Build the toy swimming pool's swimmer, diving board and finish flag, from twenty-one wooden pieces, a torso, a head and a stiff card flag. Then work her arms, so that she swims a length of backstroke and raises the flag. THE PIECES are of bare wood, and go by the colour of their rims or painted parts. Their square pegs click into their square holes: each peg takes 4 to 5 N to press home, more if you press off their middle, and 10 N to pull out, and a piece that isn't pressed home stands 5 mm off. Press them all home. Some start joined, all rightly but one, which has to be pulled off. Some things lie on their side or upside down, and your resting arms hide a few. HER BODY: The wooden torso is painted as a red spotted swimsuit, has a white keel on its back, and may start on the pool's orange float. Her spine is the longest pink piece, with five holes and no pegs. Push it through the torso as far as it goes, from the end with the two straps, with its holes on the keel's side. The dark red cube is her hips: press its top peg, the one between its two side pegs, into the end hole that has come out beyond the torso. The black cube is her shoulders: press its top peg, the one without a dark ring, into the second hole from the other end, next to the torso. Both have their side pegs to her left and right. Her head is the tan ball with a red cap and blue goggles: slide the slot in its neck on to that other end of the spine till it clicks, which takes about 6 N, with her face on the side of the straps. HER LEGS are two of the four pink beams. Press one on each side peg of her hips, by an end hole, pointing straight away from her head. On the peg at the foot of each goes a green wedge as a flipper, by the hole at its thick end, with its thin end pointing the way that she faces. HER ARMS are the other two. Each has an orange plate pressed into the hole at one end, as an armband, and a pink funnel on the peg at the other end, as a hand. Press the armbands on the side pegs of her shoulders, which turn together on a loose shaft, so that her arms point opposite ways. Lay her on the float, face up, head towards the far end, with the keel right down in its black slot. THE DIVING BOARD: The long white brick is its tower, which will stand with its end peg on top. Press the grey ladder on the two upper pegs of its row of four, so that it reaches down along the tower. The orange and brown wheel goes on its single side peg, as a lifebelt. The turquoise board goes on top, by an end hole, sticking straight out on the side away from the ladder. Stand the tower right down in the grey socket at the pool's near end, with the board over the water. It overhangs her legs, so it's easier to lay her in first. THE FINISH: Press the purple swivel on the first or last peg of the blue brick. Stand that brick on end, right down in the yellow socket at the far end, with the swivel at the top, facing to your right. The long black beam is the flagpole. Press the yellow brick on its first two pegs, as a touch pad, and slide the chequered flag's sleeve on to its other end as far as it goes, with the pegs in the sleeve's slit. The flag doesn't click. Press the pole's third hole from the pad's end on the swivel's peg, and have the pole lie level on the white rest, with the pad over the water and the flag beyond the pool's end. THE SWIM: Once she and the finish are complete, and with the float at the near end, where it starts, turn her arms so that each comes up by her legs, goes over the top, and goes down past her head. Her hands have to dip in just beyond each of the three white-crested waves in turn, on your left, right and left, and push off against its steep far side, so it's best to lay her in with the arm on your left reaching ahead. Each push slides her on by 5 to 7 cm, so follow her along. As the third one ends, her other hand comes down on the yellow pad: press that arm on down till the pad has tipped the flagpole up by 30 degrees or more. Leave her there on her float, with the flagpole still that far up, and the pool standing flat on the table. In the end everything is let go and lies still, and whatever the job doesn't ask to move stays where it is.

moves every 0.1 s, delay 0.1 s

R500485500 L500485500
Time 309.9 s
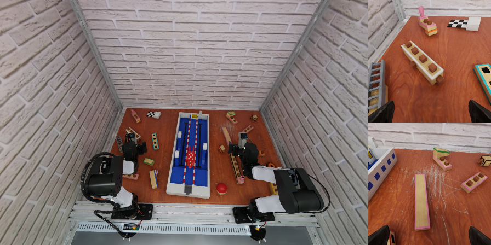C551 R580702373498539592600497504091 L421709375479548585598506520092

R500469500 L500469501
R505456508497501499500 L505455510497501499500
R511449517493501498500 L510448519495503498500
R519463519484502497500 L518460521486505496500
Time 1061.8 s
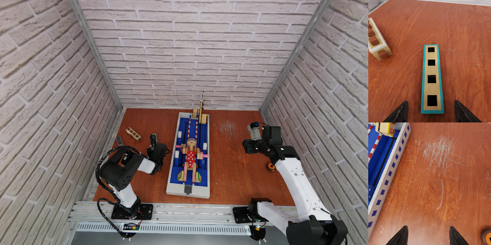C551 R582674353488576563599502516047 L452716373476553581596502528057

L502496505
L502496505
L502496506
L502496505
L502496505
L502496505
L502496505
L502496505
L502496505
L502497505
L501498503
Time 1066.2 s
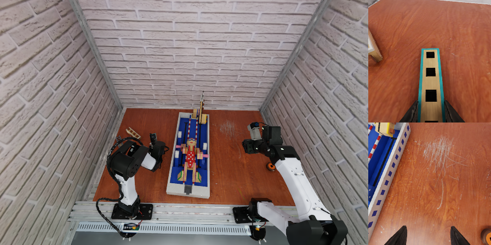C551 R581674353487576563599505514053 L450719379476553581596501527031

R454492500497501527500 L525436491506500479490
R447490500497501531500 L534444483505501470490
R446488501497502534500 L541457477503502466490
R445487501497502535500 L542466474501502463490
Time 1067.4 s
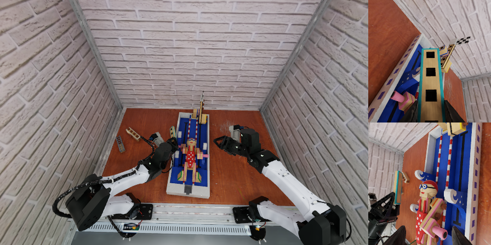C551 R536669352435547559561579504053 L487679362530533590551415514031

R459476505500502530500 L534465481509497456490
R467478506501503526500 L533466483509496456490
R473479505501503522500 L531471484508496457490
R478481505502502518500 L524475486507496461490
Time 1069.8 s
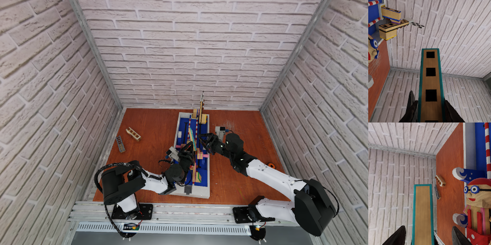C551 R517666356424523561528596500053 L509667349537488592472404499031

R495488502503500502500 L502497498
R495488501503500502500 L501498498
R496488501503500502500 L501497499
R496488502503500502500 L501497499
R496488502503500502500 L501498499
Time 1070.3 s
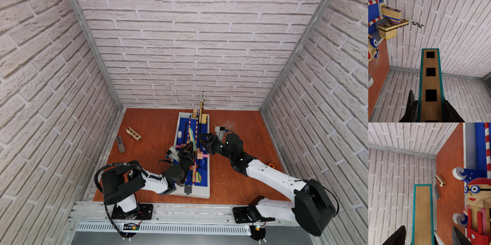C551 R517666356424523561528596500053 L509667349538488592472404499031

R496488502503499502500 L501498499
R496488502503499502500 L501498499
R496488502503499502500 L501498499
R496488502503500502500 L501498499
R496488502503500502500 L501498499
R497490502503500502500 L501498499
R497491501502499502500 L500498499
R497491501502499502500 L500498500
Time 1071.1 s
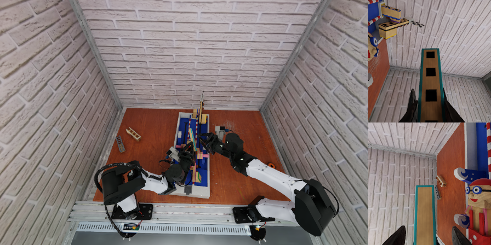C551 R517666356424522561528596500053 L509667349538488592471404500031

R497492501502500502500 L500498500
R497491502502500502500 L500498500
R497491502502500502500 L500498500
R497491501502499502500 L500498500
R497491501502499502500 L500498500
R497491501503499502500 L499498500
R497491501503500502500 L500498500
R497491502503500502500 L499498500
R497492501 L499498500
R497492501 L499498501
R497492501 L499498500
R497493501 L499498500
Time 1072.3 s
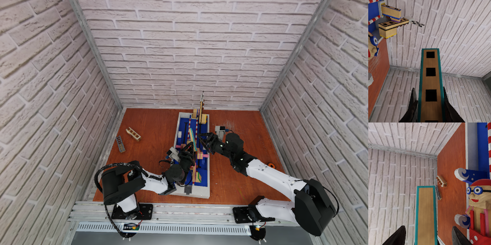C551 R516665356424522561528596501053 L509667349538488592471404500031

R497493501 L500498500
R497493501 L499498500
R497493501 L499498500
R497493501 L499498501
R497493500 L499498500
R498494500 L499498500
R499495500 L499498501
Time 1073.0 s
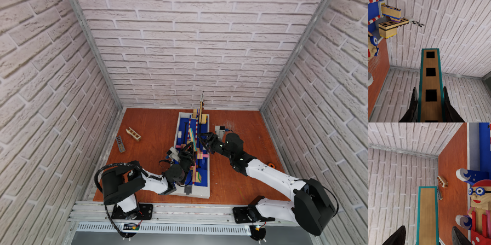C551 R516665356423520561527596502053 L509667349538488592471404500031

R499496500 L499498501
R499497500 L499498501
R499497500 L499498501
R492500505 L499498500
R486503509500499500500
R486503510 L500498500
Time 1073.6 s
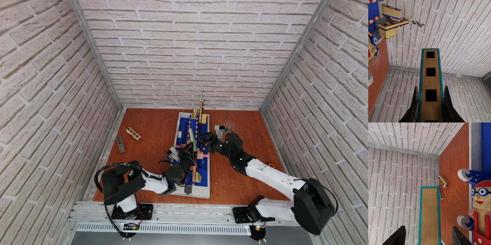C551 R514665357423520560527596502053 L509667349538488592471404500031

R488502510 L499498501
R490498509 L499498501
R490497509 L500498500
R493497506
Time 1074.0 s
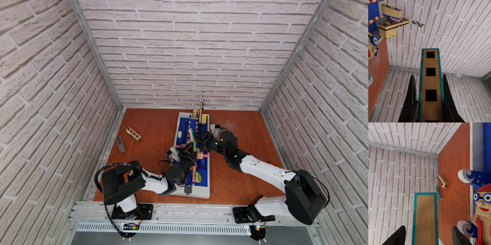C551 R510667360422521560527596502053 L509667349538488592471404500031

R495497505 L499498501
R495497505 L499498500
R493498507 L499498500
R493500507 L499498501
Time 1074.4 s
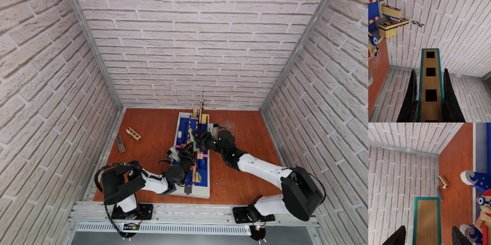C551 R508667362422520560527596502053 L509667349538488592471404500031

R494500506 L499498500
R496499504 L499498500
R498498503
R499497502 L499498500
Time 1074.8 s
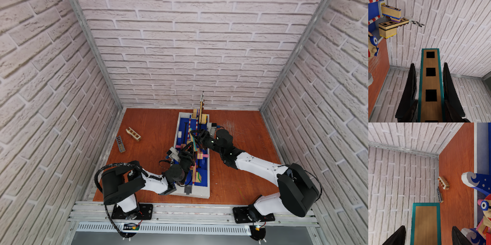C551 R507667363422520560527596502053 L509667349538488592471404500031

R500498502 L499498500
R500498501
hold
hold
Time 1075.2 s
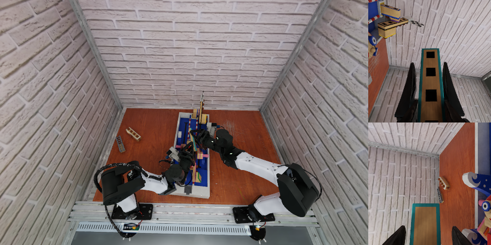C551 R507667363423520560527596503053 L509666349538488592471404499031

hold
hold
hold
R500499501500500500460
R500499501500500500460
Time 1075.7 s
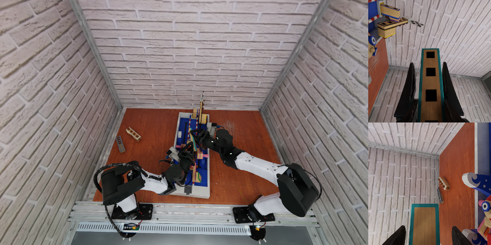C551 R507667363423520560527596503035 L509666349538488592471404499031

R500499501500500500465
R500502501500500500470
R500502500500500500470
R501502500500500500470
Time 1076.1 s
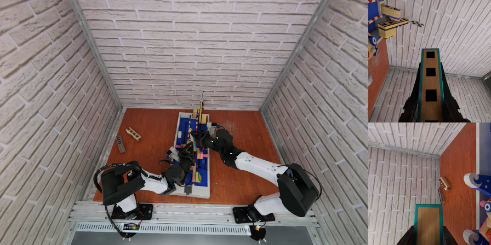C551 R507666363423519560526596503031 L509666349538488592472404499031

hold
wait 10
R501502500
R500502500
hold
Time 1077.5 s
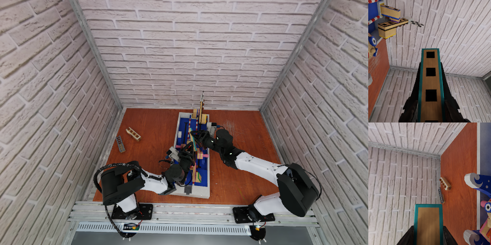C551 R507666363422519560526597503031 L509666349538488592472404499031

hold
hold
R501502500
R501502500
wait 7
L500500500500500500517
L500500500500500499517
L500500500500500500515
L501503501
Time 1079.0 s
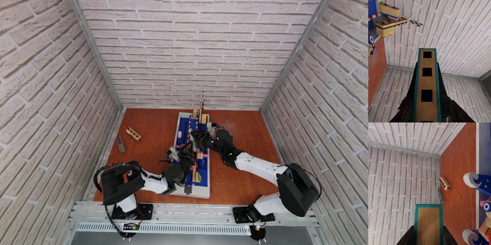C551 R507667363423519560526596503031 L509665349538486592468405499047

L501504501500499504500
L502504501500499504500
L497506486500500505500
L491509472500499505500
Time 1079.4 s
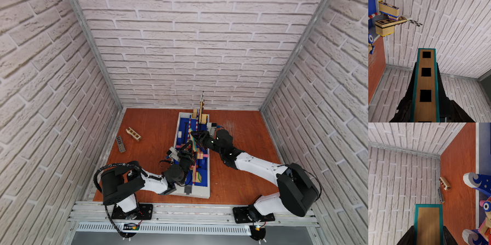C551 R507667363422519560526596503031 L509665348537486592467406499047

L488508470500499506509
L485507478500497509509
L483503492501495513505
L482504497500494517500
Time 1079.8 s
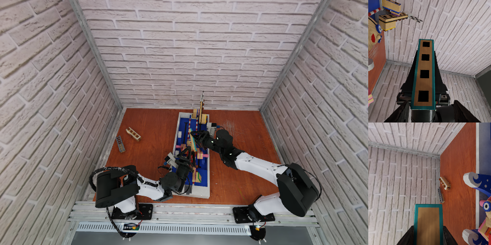C551 R507667363422519560526597503031 L506664340538485591465406500055

R504500501501500497490 L475503503500493527500
R508500502502500494490 L470506508499491537500
R518502503503499488490 L466513511497491544500
R527501504505498483490 L466521514494491550500
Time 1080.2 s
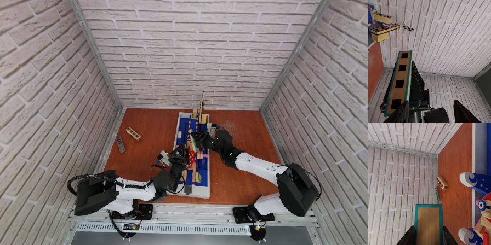C551 R508670363424525560532595502031 L495655341532486594475403494055

R534500503508497480490 L467530515490492554500
R536502500509495477490 L468532515488493555500
R536509498509494475490 L467531514485495555500
R537515498508493474490 L464533514483497556500
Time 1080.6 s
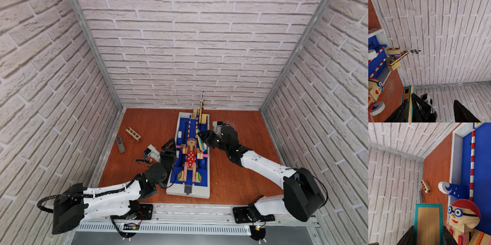C551 R520673366431537562552585507031 L482655346522501597509400498055

R537520497508493473490 L460535514479498556500
R538520498508493474490 L456537513476499555500
R537522498509493474490 L455540511471501553500
R538524498509493473490 L452541510468503551500
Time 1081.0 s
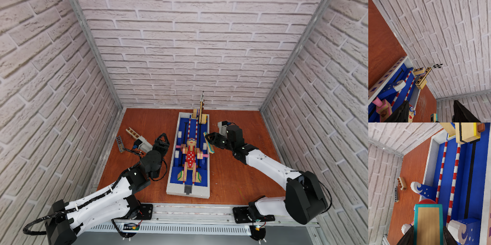C551 R533682367440551561572568514031 L468657354509521597546413515055

R539530498509494473490 L450543508465505547500
R541535497508494472490 L449545507462506544500
R542538498507495472490 L449548506458508539500
R541538500507495473490 L449548505456510535500
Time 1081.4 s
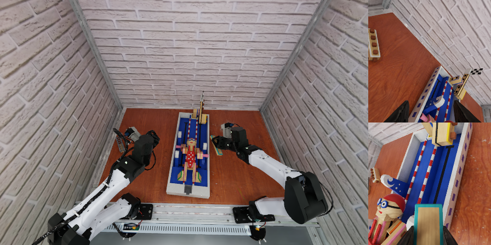C551 R545692367451561562586546522031 L449663361491547588571441539055

R539540501507495474490 L447549504454511528500
R537542502507496475490 L446549503453512523500
R532539503507496478490 L445551503452513516500
R528532505508496481490 L446552502451514510500
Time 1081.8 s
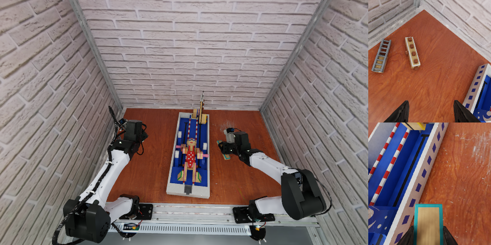C551 R557706366466570562594523526031 L429674369477574564580477556055

R522524507508497485490 L447554500452515502500
R518520507508498487490 L448555498454515497500
R513517506507498491490 L452555495458514491500
R510515505506499493490 L457555494461513486500
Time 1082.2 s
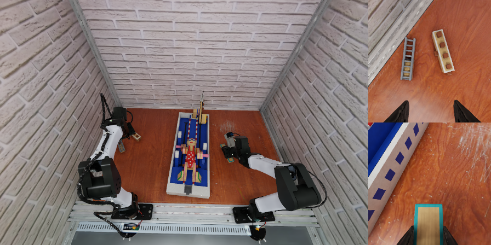C551 R562714367473572564595508530031 L407688376478592532582499558055

R508513505505500496490 L468550491467512484500
R505512504504500497490 L477545488471510484500
R504510503503501499490 L489538483477509485500
R503510502 L496532482481508487500
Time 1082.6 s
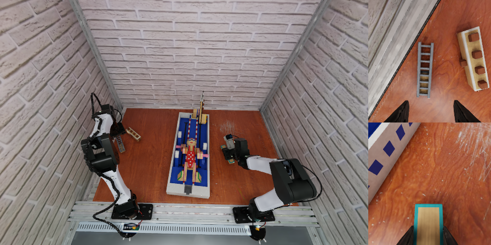C551 R564719367475571565595504531031 L393702380489599511584503555055

R503508501 L501527481484507489500
R503508501 L503524482486507490500
R502507500 L505522483488506492500
R502506500 L506521483489505493500
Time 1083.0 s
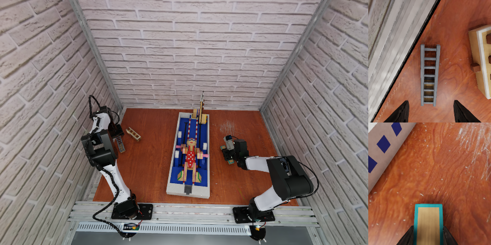C551 R564721368476571566595503531031 L391707380495600506585501553055

R502506499 L507519483490505494500
R502506499 L508519482490504494500
R502506498 L507519483491504495500
R502506498 L507520482491504495500
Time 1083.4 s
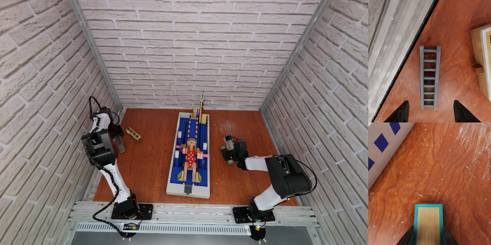C551 R564722368476570567595503531031 L391709381496600506585501552055

R502505498 L508520481490504495500
R502504498 L508518481490504495500
R502503498 L507516481490504495500
R502503497 L508516481490504494500
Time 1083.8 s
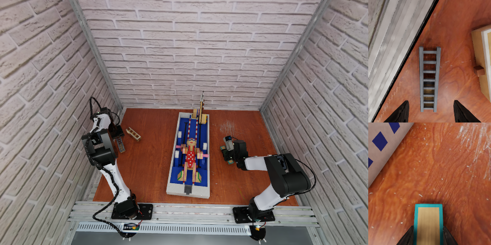C551 R564722368476570567595503531031 L391710381495600506585501552055

R502504497 L508516480490504494500
R502503497 L508516480490504494500
R502503497 L508516480489504495500
R502503497 L508516480489504495500
R502503497 L508516480489504495500
R502503497 L508516480489504495500
